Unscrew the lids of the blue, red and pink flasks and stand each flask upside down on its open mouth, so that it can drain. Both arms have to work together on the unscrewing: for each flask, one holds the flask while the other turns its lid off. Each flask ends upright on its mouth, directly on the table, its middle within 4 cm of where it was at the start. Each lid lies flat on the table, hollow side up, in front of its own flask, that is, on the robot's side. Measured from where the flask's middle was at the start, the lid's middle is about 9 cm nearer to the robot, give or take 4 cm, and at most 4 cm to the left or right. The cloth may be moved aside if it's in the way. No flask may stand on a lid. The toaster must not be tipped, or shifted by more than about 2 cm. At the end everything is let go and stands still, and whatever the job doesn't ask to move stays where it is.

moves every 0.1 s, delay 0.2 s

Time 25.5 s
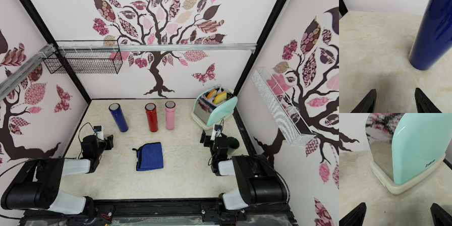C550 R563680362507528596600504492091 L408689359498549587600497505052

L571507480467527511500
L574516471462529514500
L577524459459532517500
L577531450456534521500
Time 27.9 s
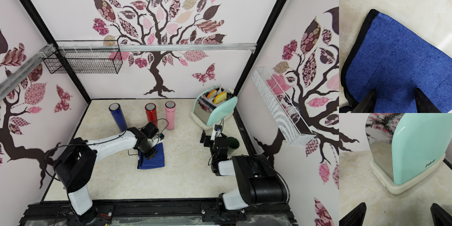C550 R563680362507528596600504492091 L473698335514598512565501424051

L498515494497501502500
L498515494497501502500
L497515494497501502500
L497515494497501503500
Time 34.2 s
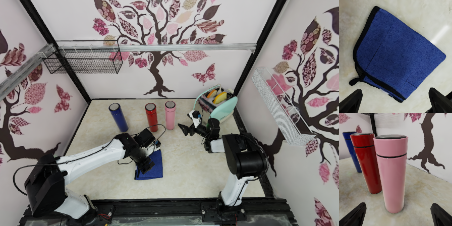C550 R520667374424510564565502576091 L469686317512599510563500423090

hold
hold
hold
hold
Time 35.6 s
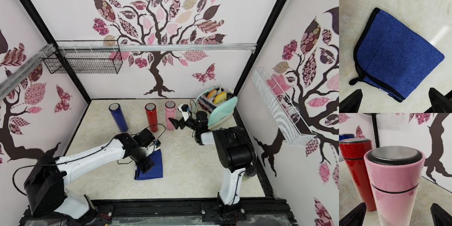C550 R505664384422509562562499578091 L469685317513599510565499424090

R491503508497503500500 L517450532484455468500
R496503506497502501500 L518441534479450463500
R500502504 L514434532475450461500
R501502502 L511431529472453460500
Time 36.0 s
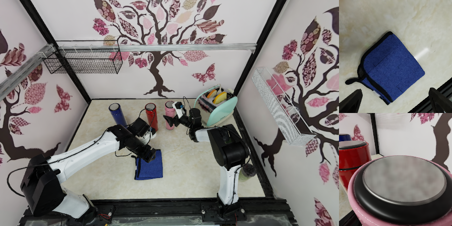C550 R498664388423510563563499578091 L473674326532594510584477450090

R501500502499501501460 L506429525470458460500
R501500501499501501460 L502428522469463460500
R501500501499501501460 L496426519469468461500
R501500501499501501460 L493424516469472462500
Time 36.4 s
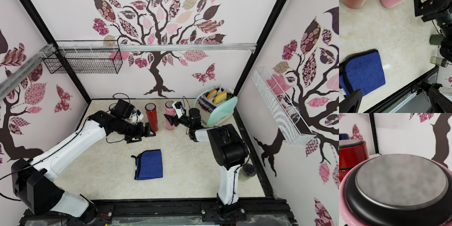C550 R498665389423511563563500577068 L474652338561578515578438503090

R501500501499500501460 L488423511470477463500
R501500501499500501460 L485424507470481464500
L486433501473486468500
L488442499476491472500
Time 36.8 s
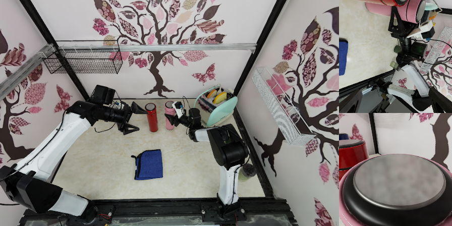C550 R498665389423511563563500577064 L470629345580556521544421542090

R501494502 L498461499484496480500
R501488502 L506475502491499486500
R500470503 L512489505497502492500
R501453502 L514496507502502495500
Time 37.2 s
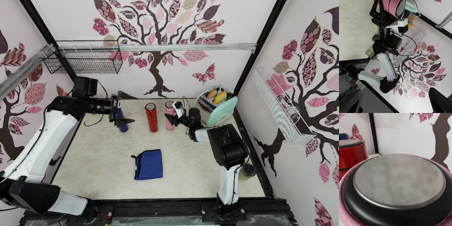C550 R498665389423511563563500577064 L466613346589539522518424562090

R499436494502502498490 L512499507503503497500
R498420485505503496490 L509501507503502498500
R493412470511504487490 L505504507
R488413458514504479490 L503505507
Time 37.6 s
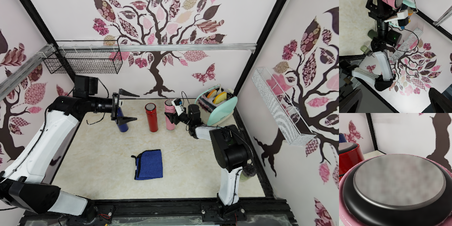C550 R498662389425519563565505576064 L468610346591535521514424563090

R488427450515504467490 L503505507
R492442449515504459490 L503506506
R501453454514503452490 L503506506
R508459457513502447490 L503506506
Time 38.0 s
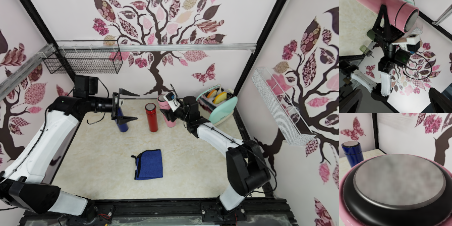C550 R492640377430529566564485575064 L468610347591535522514423563090

R514459463513500446490 L503506506
R517456465514498446490 L503506506
R519462472513497452490 L503506506
R518473480510496458490 L503506505
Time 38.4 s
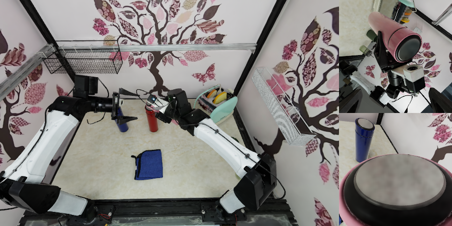C550 R488627363447551568545449573064 L468610347591534522514423562090

R518494488505498467490 L502505504
R516503493502499475490 L502505502
R514508494500500484490 L501504502
R510505495499499490490 L501505502
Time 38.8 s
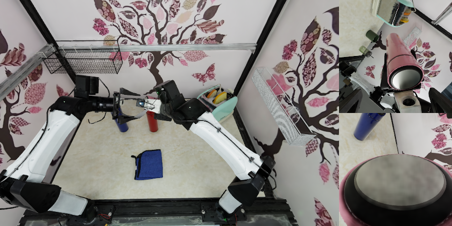C550 R489618357462560570520431570064 L469610348592534522514422561090

R506498497501500496490 L501504502
R504494498502500498490 L501504502
R502489500504500501490 L501504502
R501487501505500501490 L501504502
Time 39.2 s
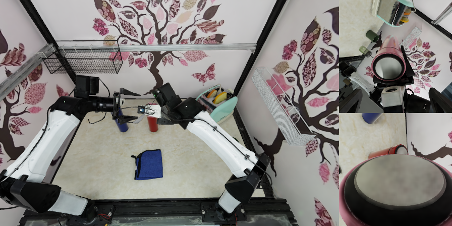C550 R492625355472570566508434574064 L469610348592534522514422561090

R500486502505500502490 L501504502
R500486502505500502490 L501504502
R500486502505500502490 L501503501
R500485502505500502490
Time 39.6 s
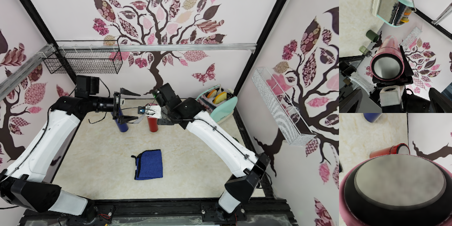C550 R492626355473571565507434575064 L469611348592534522514423562090

R500486502505500502490
R500486502505500502490
R500486502505500502490
R500486502505500502490
R500486502505500502490
R500486502505500502490
R500486502505500503490
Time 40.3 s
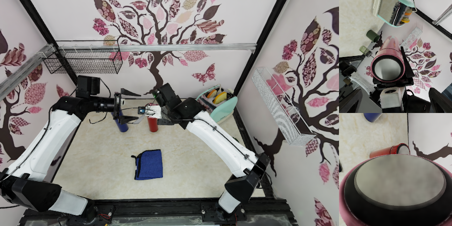C550 R492626355473571565507434575064 L469611348592534521514423562090

R500487501504500503490
R500488500503500503490
R501489499503500502490
R501489499503500502490
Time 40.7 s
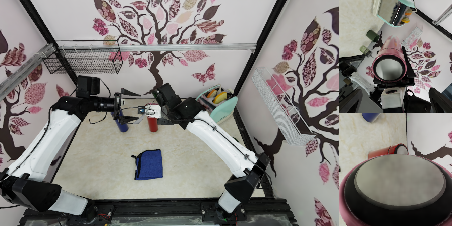C550 R492625355473570566507433574064 L469611348592534521514423562090

R501490499503501502490
R501490499502501503490
R501490499502500503490
R501490499502500503490
R501490499502500503490
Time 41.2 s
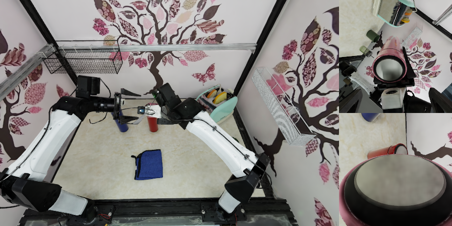C550 R492625355473570567506432573064 L469611348592534521514423562090

R501490499502500503490
R501490499502500503490
R501490499502500503490
R501490499502500503490
R501490499502500502490
R501492499
R501495499
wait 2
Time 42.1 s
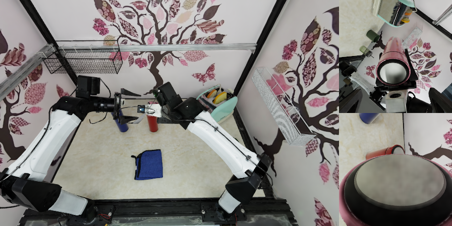C550 R492623355472568568508431572064 L469611348592534521514423562090

hold
L503501501
L507503502
L517507504
L525511507500499501500
L529513510
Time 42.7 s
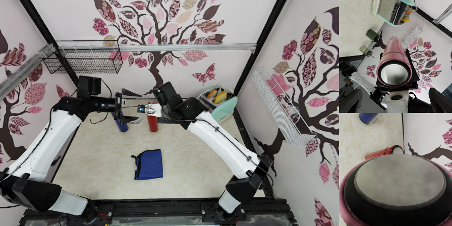C550 R492622355472568568508431572064 L471612348592533520515422561090

L529513513500496502500
R500502500 L521510513500495501500
L515507513501494501500
L507504511501494501500
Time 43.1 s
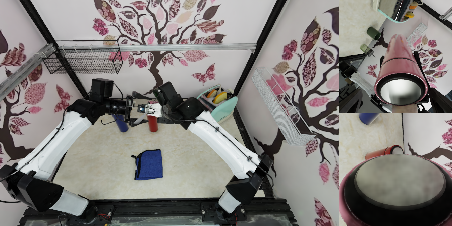C550 R492622355472567568508431572064 L481615347593534517517423561090

L502501510501495501500
R500502500 L500501509500496501500
L499502508499496501500
L499502508499496501460
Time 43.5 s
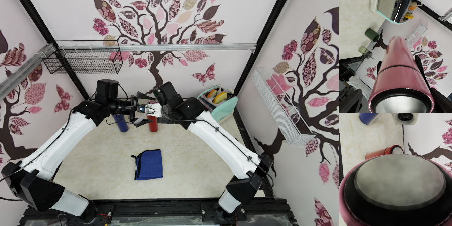C550 R492622355472567568508431572064 L484616348592534519517422561090

L498501507500497501460
L499501507500497501460
L498502505499497501460
L498502505499497501460
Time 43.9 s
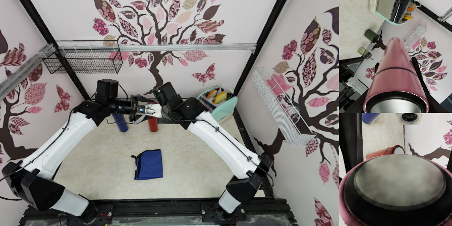C550 R492622355472568568507431572064 L484616349592534519516422560063

L498502505499497501460
L498502505499497501490
L498502505499497501490
L498502505499497501490
L498502505499497501490
L499502504
L499502504
L499502504
L499502504
L499502503
L499502503
L499502503
L499502503
L499502503
L499502503
L499502503
R500501501500500501528 L499502503
R499501501500500501528 L499502502
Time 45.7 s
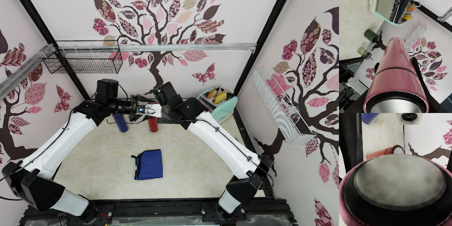C550 R492622355472568568507431572064 L484616349592534520516422560063

R499501500500500501524 L500502502
R501507495497499498500 L502493496503503498490
R502508494496499498500 L502487492505505497490
R503509494496499497500 L503486491505506496490
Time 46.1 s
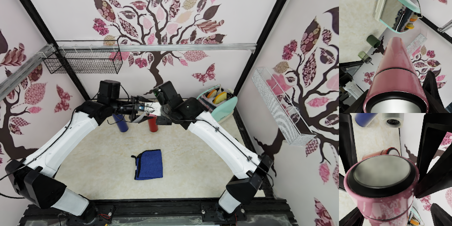C550 R491620356470565570510429570091 L483620352589539524515426565063

R503509494496499497500 L503486490505507496490
R503509494496499497500 L503485490505507496490
R503509494496499497500 L503485490506507496490
R503509494496499497500 L504485489506507496490
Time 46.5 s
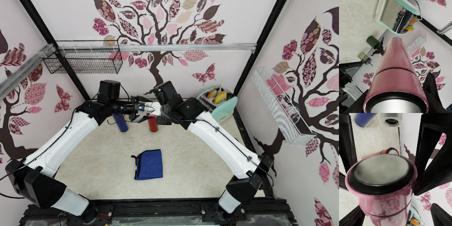C550 R491620357470564571511429569091 L483621353588539525514426566063

R503509494496499497500 L504485489506507496490
R503509494496499497500 L503485490506507496490
R505505491496499497500 L503485490506507496490
R506501487496499497500 L503485490506507496490
R509490477496499497500 L504484490506508496490
R512479469497499498500 L504483490507508495490
R513475465498498498500 L504482490507508495490
R515479465497499498500 L504479490508508495490
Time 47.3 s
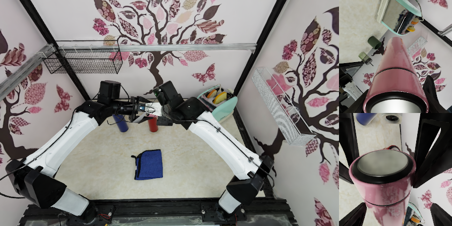C550 R493619354472566570510430570091 L483622353588541525514428568063

R516492475493503502500 L505479490512509495490
R514504485490508506500 L505478490516511496490
R516514493482517518500 L505478490531517500490
R518518498477525529500 L505478490544522503490
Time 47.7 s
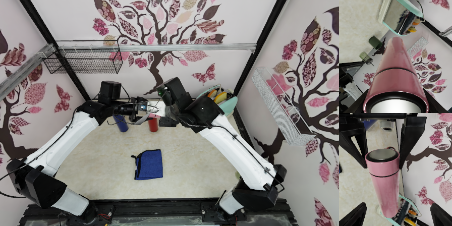C550 R496609346469563571514429569091 L483623353588541524515428568063

R523520500470534541500 L505478490560528507490
R523520498466539549500 L504478491572533510490
R519518496464542555500 L504478491580536512490
R517517494463544557500 L504478491585538513490
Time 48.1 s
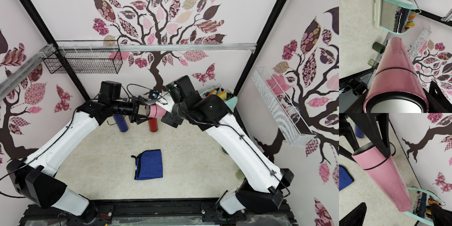C550 R504611348470567568552451570091 L483623352588541524530413540063

R514515493462545558500 L505478490587539513490
R512512493461545559500 L505478491588539514490
R511511493460545559500 L505478491589540514490
R511510492460545559500 L505478491590540514490
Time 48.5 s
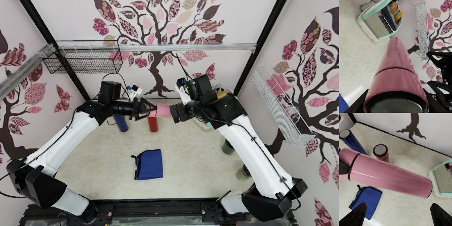C550 R513614348464569563591510541091 L483623352588541524547418468063

R510509490459544558500 L505478491591540515490
R510507490458544558500 L505477491592541515490
R509505489458542557500 L504477491592541515490
R509505489458540555500 L504477491593541515490
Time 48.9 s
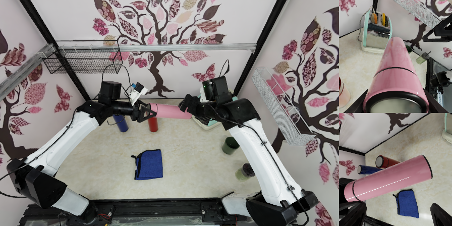C550 R520616347457568559580559490091 L483623352588541524540462417063

R504507490462533549500 L505476491593541515490
R500507493466527542500 L505476491593542515490
R491511498474518531500 L505476491586539513490
R486515504481511522500 L505476490580536512490
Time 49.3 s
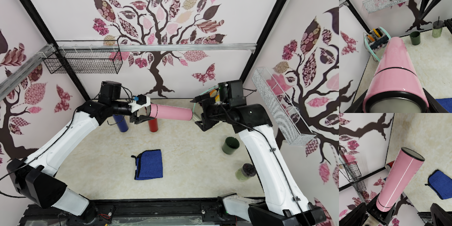C550 R527616345447563557520574436091 L483623352588541524505542409063

R484517506487505514500 L505476490565530508490
R485516506492501508500 L505475490551525504490
R486512504495499505500 L504475490536519500490
R489512502496497503500 L505475490525515498490
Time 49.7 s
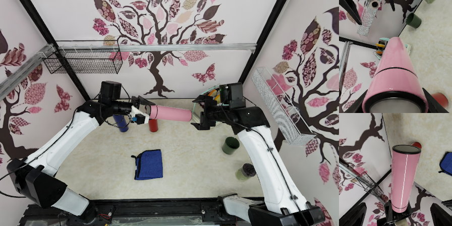C550 R525618347443560556493564424091 L482624353588542524473584453063

R492512501496497501500 L505475489517512496490
R493512500496497500500 L505475489513510495490
R494512499495497500500 L505475490511509494490
R494513499495497500500 L505475489510509494490
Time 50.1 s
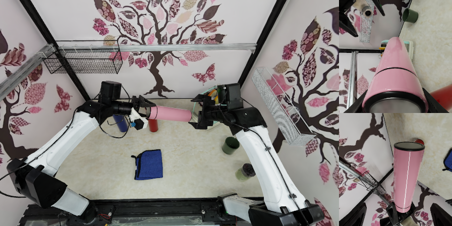C550 R524618348442558557490564424091 L482624353588542524466589470063

R494513499495497500500 L505475489510509494490
R494513499495496499500 L505475489509509494490
R494513499496496499500 L505475489509509494490
R494513499495496499500 L505475489509508494490
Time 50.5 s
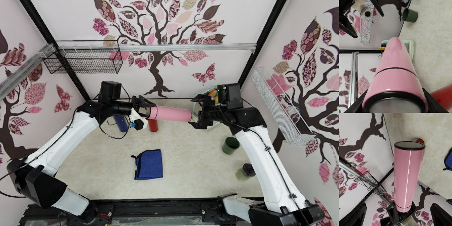C550 R523618348442558557490564424091 L482624353588542524465589471063

R494513499495496499500 L506475489509508494490
R494513499496496499500 L506475489509508493490
R494513498496496499500 L505475490509508493490
R495513498496496499500 L504475490509508493490
R494513498496496499500 L505475489508508494490
R495513498496496499500 L505475489508508494490
R495513498496496499500 L505475489508508493490
R494513498496496499500 L505475489508508493490
R494513498496496499500 L505475489508508494490
R495513498496496499500 L505475489508508494490
R495513498496496499500 L505475489508508493490
R495513498496496499500 L505475489508508493490
R494513498495496499500 L505475489508508494490
R494513498495496499500 L505475489508508494490
R495512498496496499500 L505475489508508493490
R495511498496496499500 L505475489508508493490
R495511498496497499500 L505475489508508494490
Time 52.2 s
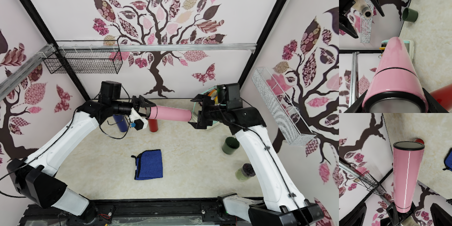C550 R523618348442558556490564423091 L482624353588542525465589472063

R495511498496497499500 L505475489508508494490
R496511498496497499500 L505475489508508493490
R496511498496497499500 L504475490508508493490
R497511498496497499500 L505475489508508494490
R496511498496497499500 L505475489508508494490
R496511498496497499500 L505475489508509494490
R496511498496497499500 L505475489508508494490
R496511498496497499500 L505475489508508493490
R496511498496497499500 L505475489509508493490
R497510498496497499500 L505475489509508493490
R498508498497498500500 L505475489509508493490
R499505498 L505475489508508493490
R499503498 L505474489508508493490
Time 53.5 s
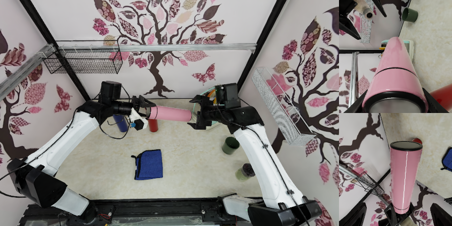C550 R522620348441560554492562422091 L482624353588542524465589472063

L505474489508508493490
L505474489508508493490
L505474489508508494490
L505474489508508494490
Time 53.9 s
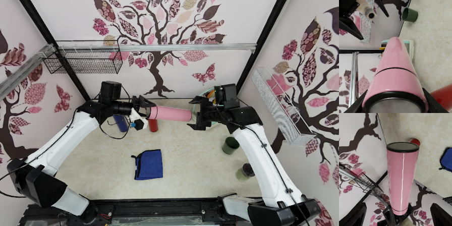C550 R522621348441561553492561421091 L482624353588542524465589472063

L505475489508508494490
R500498499 L505475489508508494490
R500498499 L505475489508508494490
R500498499 L505475489508508494490
R500498499 L504475489508508494490
R500498499 L504476490507508494490
R500498499 L503478491506506494490
R501498499 L503481491505505495490
R501498500 L503484492504505496490
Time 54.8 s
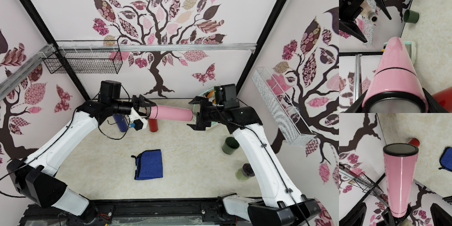C550 R522622348440561552492560421091 L483622352589540523466591475063

R501498499 L502485491504504496490
R501498499 L501486491503504496490
R501498499 L501486492503504496490
R501498499 L501486491503504497490
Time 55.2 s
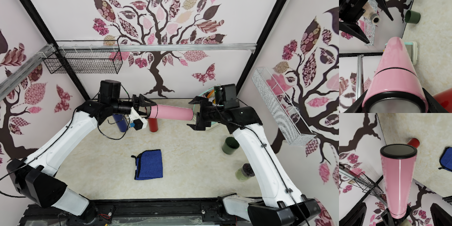C550 R522622348440561552492560421091 L483621353589538523467591477063

L502487491503504497490
R501498500 L502487491503504497490
L501487491503504497490
L501487492503504497490
L501487492503504497490
R499502503 L501487492502504497490
R496504506 L501487491502504497490
R489511513500499500500 L501487491502504497490
R483518520 L501487491502504497490
R477526527500499501500 L501487491502504497490
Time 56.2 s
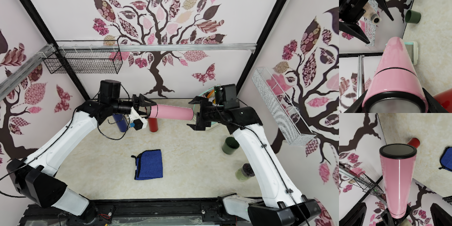C550 R521622348440560552492561421091 L483621353590538523467592478063

R475532532 L501487491502504497490
R478528530 L501488492502503497490
R481521527501502501500 L500490493502502498490
R488511520502503501500 L500492495
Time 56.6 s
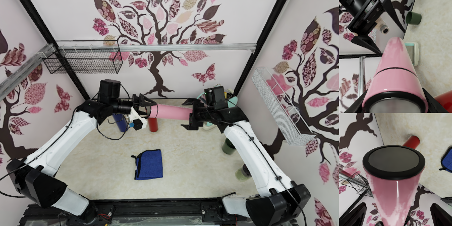C550 R514629353437561549496560420091 L484620352590537521467592479063

R493507516502503501500 L500494497
R497506511501503501500 L499496498
R499506509 L499496498
R500507508499503500460 L499496498
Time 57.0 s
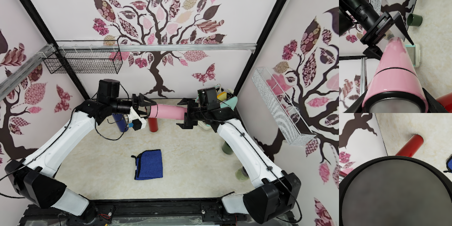C550 R510632356436559550495561421091 L484619351591536521468593479063

R500506507499503499460 L500496498
R500507507499503499460 L500496498
R500507507499503499460 L499496498
R500507506499502499460 L499496498
